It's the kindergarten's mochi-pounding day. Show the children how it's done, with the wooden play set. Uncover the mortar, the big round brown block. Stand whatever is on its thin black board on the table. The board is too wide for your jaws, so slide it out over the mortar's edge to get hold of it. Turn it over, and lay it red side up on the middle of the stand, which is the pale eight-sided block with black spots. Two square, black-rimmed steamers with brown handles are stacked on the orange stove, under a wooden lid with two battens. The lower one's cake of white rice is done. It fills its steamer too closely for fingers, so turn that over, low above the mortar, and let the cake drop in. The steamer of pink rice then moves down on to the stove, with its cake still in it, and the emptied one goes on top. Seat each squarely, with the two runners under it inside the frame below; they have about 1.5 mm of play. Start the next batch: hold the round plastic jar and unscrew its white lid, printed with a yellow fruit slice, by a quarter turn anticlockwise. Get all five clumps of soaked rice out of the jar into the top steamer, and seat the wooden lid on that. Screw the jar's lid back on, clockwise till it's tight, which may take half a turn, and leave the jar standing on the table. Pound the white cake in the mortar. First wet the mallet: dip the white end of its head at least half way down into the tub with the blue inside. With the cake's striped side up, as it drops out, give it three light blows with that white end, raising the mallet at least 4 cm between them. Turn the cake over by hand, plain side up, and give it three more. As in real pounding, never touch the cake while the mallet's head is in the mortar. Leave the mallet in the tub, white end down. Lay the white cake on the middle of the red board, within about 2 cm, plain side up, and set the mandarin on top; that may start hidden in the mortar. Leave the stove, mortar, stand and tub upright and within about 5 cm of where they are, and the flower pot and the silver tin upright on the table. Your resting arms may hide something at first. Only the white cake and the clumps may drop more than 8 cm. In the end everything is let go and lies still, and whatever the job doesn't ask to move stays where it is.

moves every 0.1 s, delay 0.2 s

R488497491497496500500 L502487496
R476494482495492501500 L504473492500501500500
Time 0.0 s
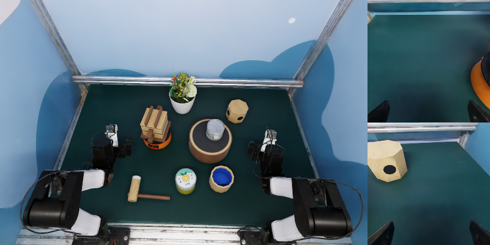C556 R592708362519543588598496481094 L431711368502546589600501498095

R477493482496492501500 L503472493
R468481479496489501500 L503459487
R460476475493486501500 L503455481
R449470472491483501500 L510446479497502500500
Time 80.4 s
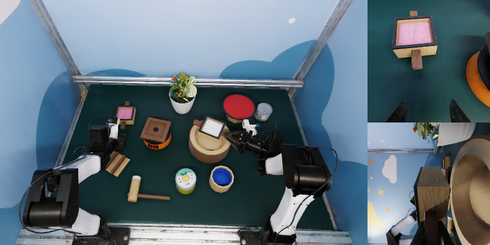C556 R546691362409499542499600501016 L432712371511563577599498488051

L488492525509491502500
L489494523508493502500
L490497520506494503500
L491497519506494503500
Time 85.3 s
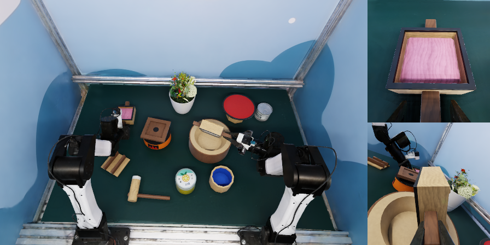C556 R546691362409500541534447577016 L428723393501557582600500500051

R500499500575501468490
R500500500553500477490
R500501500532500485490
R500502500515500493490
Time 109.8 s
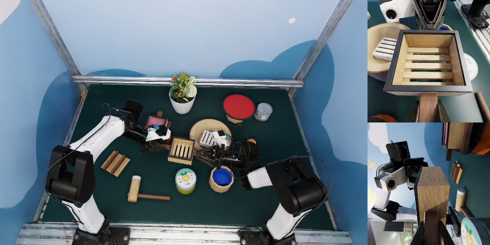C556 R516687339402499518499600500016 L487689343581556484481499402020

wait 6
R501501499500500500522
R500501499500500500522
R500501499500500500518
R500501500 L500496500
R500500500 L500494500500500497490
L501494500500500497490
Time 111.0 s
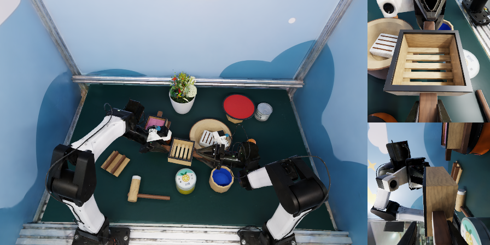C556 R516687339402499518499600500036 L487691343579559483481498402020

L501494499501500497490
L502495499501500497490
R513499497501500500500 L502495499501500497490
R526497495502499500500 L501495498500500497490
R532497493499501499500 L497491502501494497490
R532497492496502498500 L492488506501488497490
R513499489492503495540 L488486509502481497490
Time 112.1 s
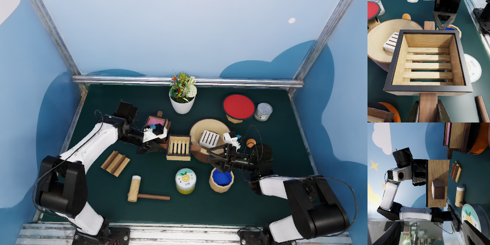C556 R524682334402501521502600501080 L484687343583555497498498400020

R491508503483510481500 L489490525503470501490
R493512501483509478500 L487490527504469502490
R494514497483508476500 L486490528504467502490
R495517495483506474500 L484490529504466502490
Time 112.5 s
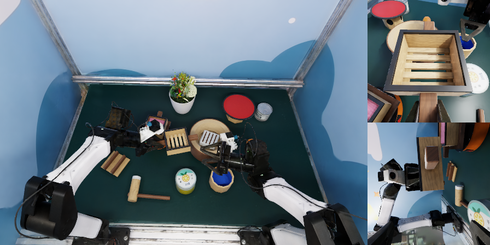C556 R520678332405515526513599492094 L482683345582554517523496403020

R496519493484504472500 L484490529505466501490
R498519493487502471500 L482491531506465501490
R499518492488501471500 L481492532507465501490
R501521492489500472500 L480491532507464501490
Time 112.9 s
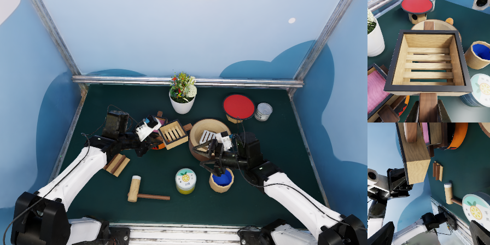C556 R515678331411537526533592481094 L480682349574556537548494413020

R502521491490499472500 L478490533508464501490
R503521490492498473500 L477489532509463501490
R503518491494497474500 L476488532510463500490
R503517491495495474500 L475489532510462501490
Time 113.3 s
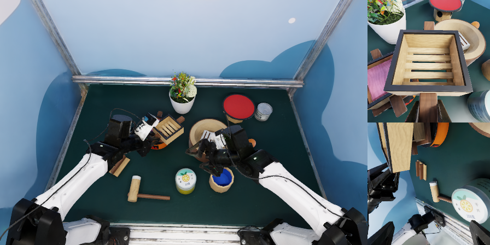C556 R512679329422559521554581477094 L477684353560559554570493429020

R503516492495495474500 L474489532509462501490
R504515491496494474500 L475491531510464501490
R505515490496493474500 L475495529510466500490
R506514490496492474500 L478502526510472501490
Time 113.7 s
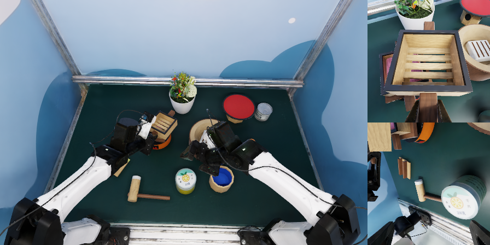C556 R509682327435575515572567480094 L474686357542561568587495451020

R506514490497491474500 L481509522510478501490
R507513490497491473500 L484509519510484501490
R508513489497490473500 L488506517510487500490
R509512489498489472500 L491495517511490500490
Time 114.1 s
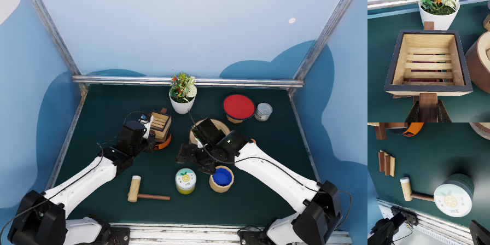C556 R507684325450586509586550488094 L471691360528561574595496468020

R511513489498489472500 L491494514509491501490
R512515488498488471500 L491494512508492501490
R513516489498488471500 L490494511508492502490
R514521490498489474500 L490494511507492502490
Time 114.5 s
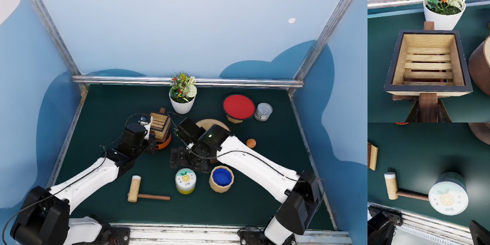C556 R503685324468595504595532500094 L470693362526559576595496470020

R516523491498492477500 L490494511507492502490
R517523493498494481500 L491494510507493502490
R515516496498497486500 L493494508506494501490
R513513498499499489500 L495493506505496501490
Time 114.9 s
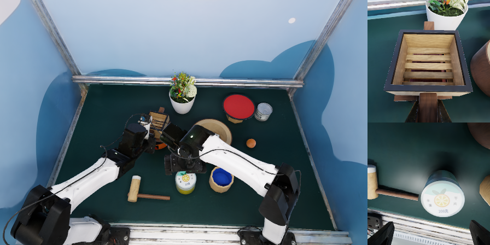C556 R502691321486599502598514512094 L470693363524558578596497473020

R513512498498500491500 L497493505503497500490
R512515497498500491500 L499495503
R512517496497500491500 L500497502
R512520495497500490500 L501497501
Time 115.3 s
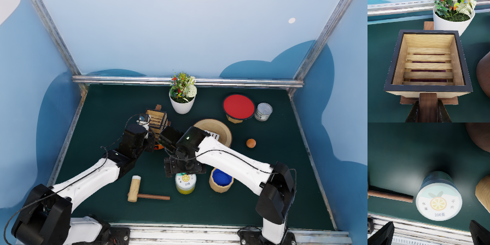C556 R503693322490599502598510515094 L468692364520555581597499477020

R512520495497501491500 L502498501
R512519495497501491500 L502498500
R512515496497501491500 L501498500
R512512496497501492500 L501498501
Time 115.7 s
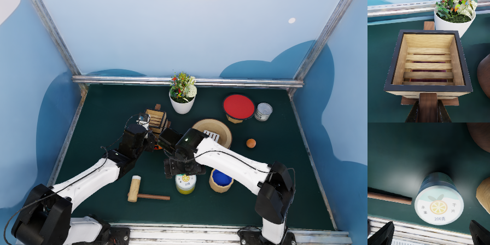C556 R503695321491600503598508516094 L468692365519554582597499478020

R512511496497501492500 L501498501
R512510495497501492500 L501498501
R513510495497501492500 L501498501
R513510495497501492500 L501498501
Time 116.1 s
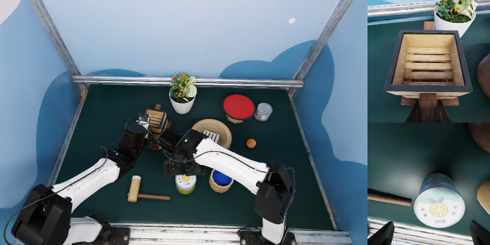C556 R503696322491600503598508516094 L468692365519554582597499478020

R513509495496501492500 L501498500
R510506496497501494500 L501499500
R507503497498501496500
R503499499
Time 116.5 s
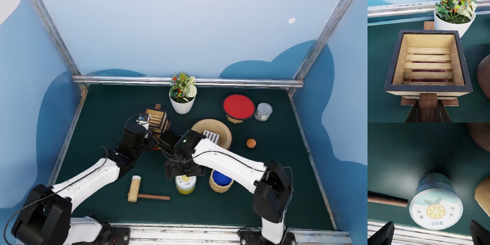C556 R504698321495600501599504516094 L468692365520554582597499477020

R501499500
hold
R499498501
R499498501
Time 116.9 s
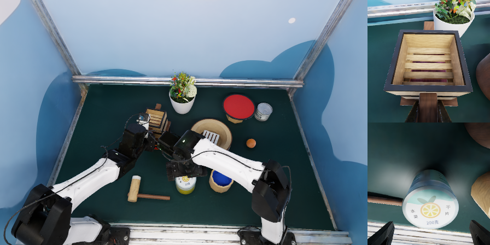C556 R506699320498600500599502516094 L468691365520554582597499477020

R499499501
R499499501
R499498501
R499498501
R499499501
R499499501
R499499501
R499499501
R498499500
R498498500
R499499501
R499503501 L501501500
R499508501 L501502500
R499515500 L501502500
R501521499 L500503501
R502522498 L500503501
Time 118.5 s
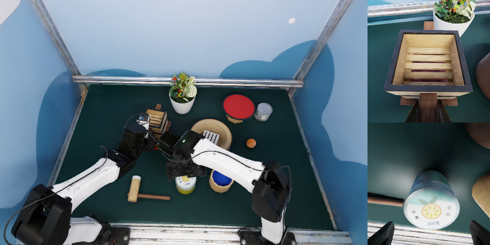C556 R505699321497600500599502515094 L468692365520554581597499477020

R501518499 L501503501
R500516500 L500503501
R500515500 L500502501
R502517499
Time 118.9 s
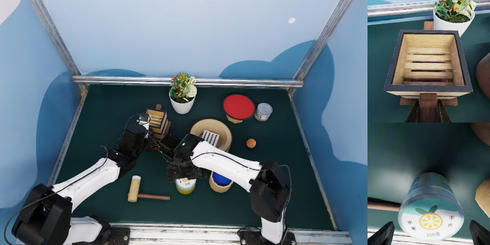C556 R505704321498600500599502515094 L468692365520555581597499477020

R503515498
R503513498
R503510498
R503510497 L500502500
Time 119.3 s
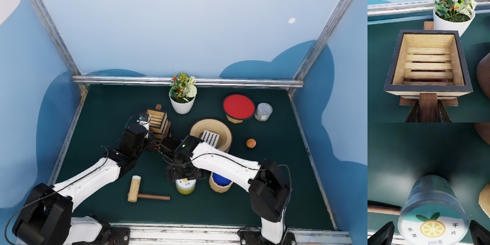C556 R505706321496600501599503515094 L468692365520555581597499477020

R504510497499500497500 L500504499499500501490
R504510497498500497500 L499506499
R504508497499500497500 L499508499497500501490
R503505498 L499507498
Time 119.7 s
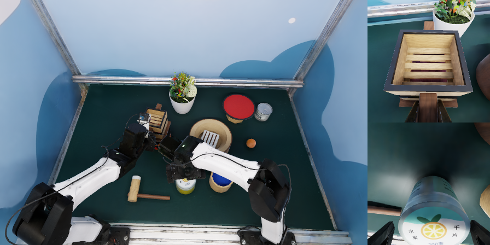C556 R505707321497600501599503515094 L468692365520554582597498477020

R502501499 L499507498
L500504498
L500504498
L499504498
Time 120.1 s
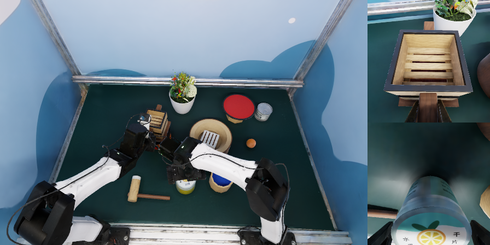C556 R506709321498600500599502515094 L468693365520555581597499477020

L499504498
L499503498
L500503498
L500503498
L499503498
L499503498
L499503498
L500503498
L499503499
L499502499
L499502499
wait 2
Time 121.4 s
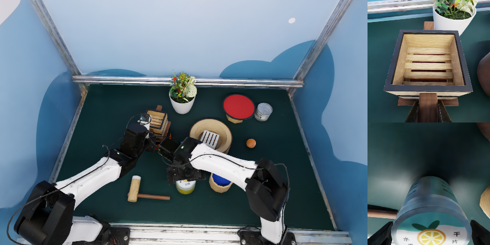C556 R506709321498600501599501515094 L468694365520556580597499477020

hold
hold
hold
R499499500500500501460 L500500500500500501533
R500499500500500501460 L500500500500500501533
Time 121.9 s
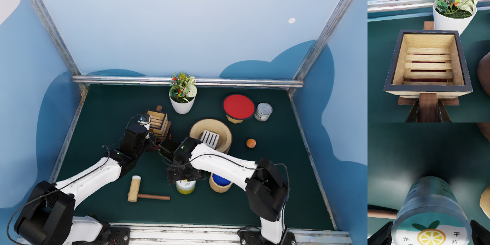C556 R506709321498600501599501515094 L468694365520556580597499477020

R500499500500500500460 L500500500500500501526
R500499500500500500460
R499499500500500501460
hold
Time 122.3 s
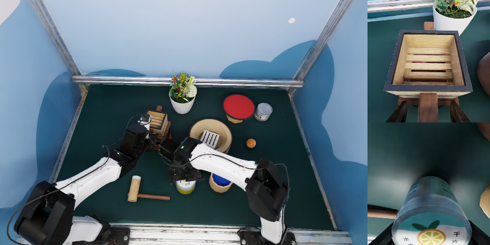C556 R506709321498600501599501515082 L468694365520556580597499477051

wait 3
R499484501
R498470501501500502490
R498469501
R498470502501500502490 L500490498501500500500
R501475500 L500481495
R502481499 L500479495
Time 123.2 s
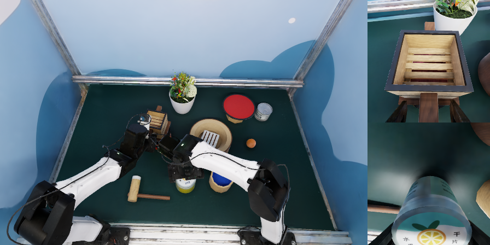C556 R505704321498600501599502515082 L468694365519556580597499477051

R501485500 L499473493503500498500
R499487501 L498474492503500498500
R498487502 L498477490
R497487502 L498481491
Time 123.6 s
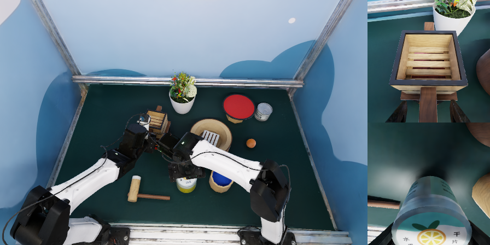C556 R506702320500600500599500515082 L468692362519557580597500477051

R496487503 L499484492
R497489502 L498485494
R498492501 L498486494
R500497500 L498487493
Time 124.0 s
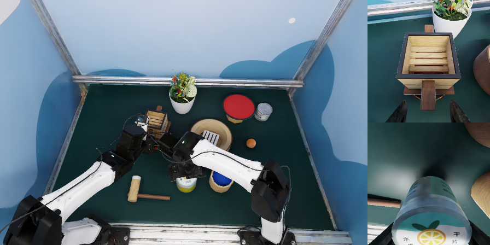C556 R506700320499600500599501515082 L467688359520557580597500476051

L498488492501499499500
L499490494
L499493496
R499502500 L499494498
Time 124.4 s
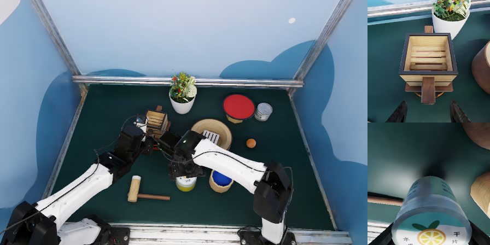C556 R506698321498600501599502515082 L467687358520557580597500476051

R499502500 L499492499
L499492500
L499491500
L500491501
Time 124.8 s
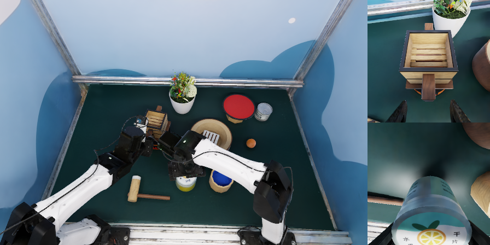C556 R506698320498600501599502515082 L466687357519558579597501476051

L500493501
L501494501
L500496501
L500497501
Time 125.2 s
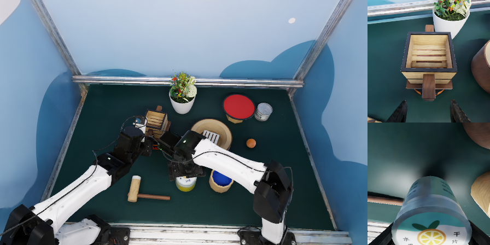C556 R506698320498600501599502515082 L466686356519557580597500477051

hold
hold
hold
hold
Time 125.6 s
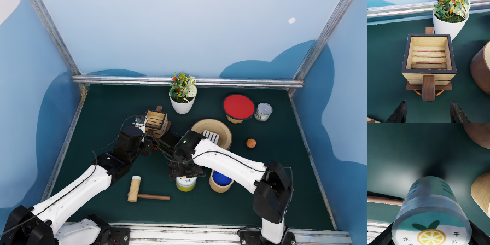C556 R506698320498600501599502515082 L466685357519556580597499477051

R496495507499501504490 L496504487500503500540
R492488515499501510490 L493509473500506500540
R490486516499501511490 L493512470500506501523
R488479521501499514490 L490517464500508502500
R485474521501497516490 L487517463500508504500
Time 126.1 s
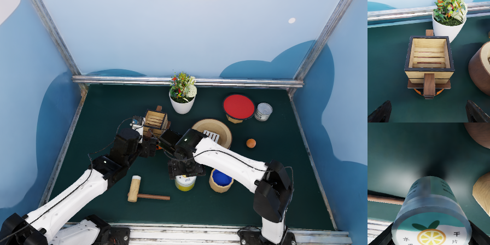C556 R505697322494600500599506514082 L465682353521553582597498476091

R483470521502496518490 L484517459501509504500
R481465526502496522490 L485512458504511505500
R479463529502496524490 L487512458505514505500
R481468522502496520490 L492517469502512506500
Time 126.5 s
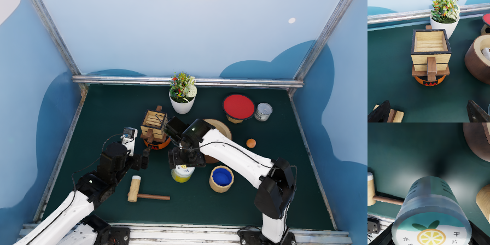C556 R503692329482598500597518513082 L460681342526547584596500471093

R479465523502495522490 L497518474502514507500
R478465522502494523490 L501518478503516507500
R479468519502494521490 L501520481502515507500
R478466523502494522490 L504513484506517506500
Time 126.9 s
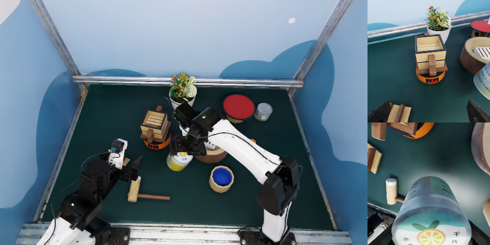C556 R501683337465594501593535513082 L455677333532537587593505464093

R476465525502494524490 L508506488509519506500
R477471521502494521490 L509508490508518505500
R477469522502494522490 L511505489510520505500
R475466523502494524490 L513503488512523505500
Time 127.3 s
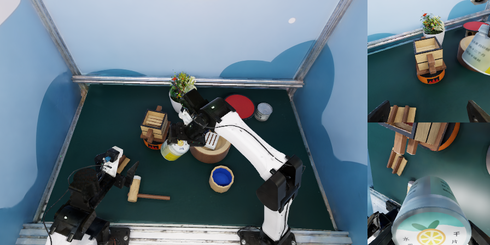C556 R498674343449586502585551515082 L452676329539529587589512456093

R475469520502494522490 L512502490511521504500
R477469519503494521490 L514499488513524504500
R478469517503494520490 L516496485516527505500
R479475513503494517490 L515496485518528505500
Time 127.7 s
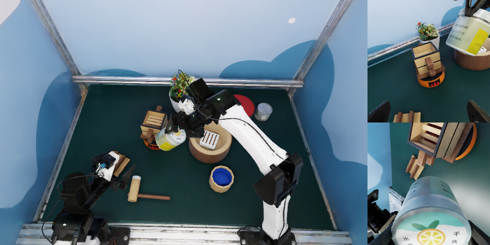C556 R495667349436577502576563515082 L451675327548522585583520448093

R483481509503495514490 L517495485519530505500
R486487506503496510490 L524495491519532504500
R487489505503496509490 L528495498518532504500
R488490506503496508490 L528492512518527504500
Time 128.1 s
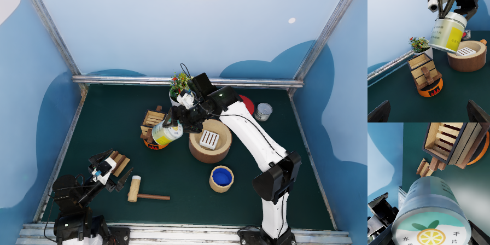C556 R493663352430571501570569516082 L451672325561510579573533440093

R487490506503496508490 L526485521519522505500
R489491506504497507490 L520482521519515505500
R492493504503498506490 L520482522518511504500
R496494502503498504490 L520479521518508504500
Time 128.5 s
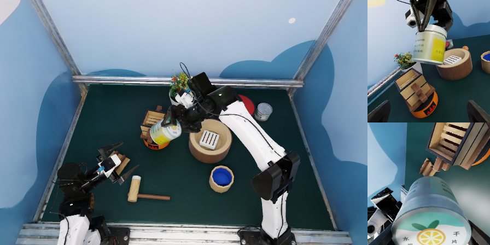C556 R491662352427569500568571517082 L458672330578505563557539427093

R498498501 L520481520516506503500
R501500500 L515487519513503502500
R502501500 L510493515509501501500
R502502499 L509493511508501501500
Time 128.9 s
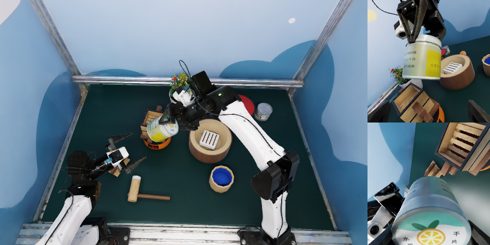C556 R489660353424565500564574521082 L464669337584500555548547426093

R502502499 L508494509506501501500
R501502499 L508497508504501501500
R501502499 L507500508
R501501499 L507502507
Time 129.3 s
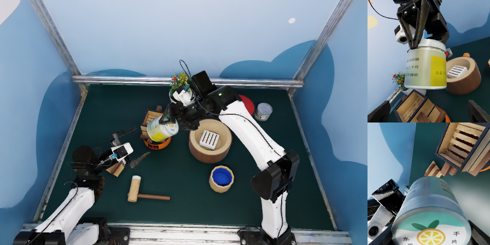C556 R489660354424565500564574521082 L468667341584497554547551428093

R501501499 L507503507
L508503507
L505502505
L503502503
